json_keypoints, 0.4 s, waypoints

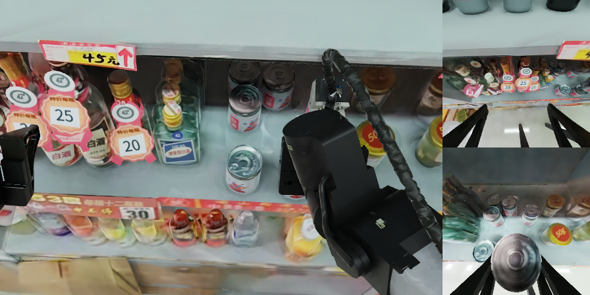R 279 -105 151, 78 4 -63, 3 -100 -2, 52. L 189 247 306, 84 -2 -54, -3 -100 -1, 93. Camera -34 0 718, 47 2 -88, 5 -100 0
{"right": {"points": [185.3, -109.0, 226.2, 277.5, -68.8, 151.5, 279.6, -140.7, 150.0]}, "left": {"points": [87.5, 249.1, 370.4, 187.2, 190.3, 305.6, 190.1, 303.4, 306.2]}}

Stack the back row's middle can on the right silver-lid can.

{"right": {"points": [190.8, -104.9, 209.7, 278.4, -87.3, 128.1, 279.6, -118.5, 128.6]}, "left": {"points": [87.5, 249.0, 370.5, 187.2, 190.2, 305.6, 190.1, 303.4, 306.3]}}
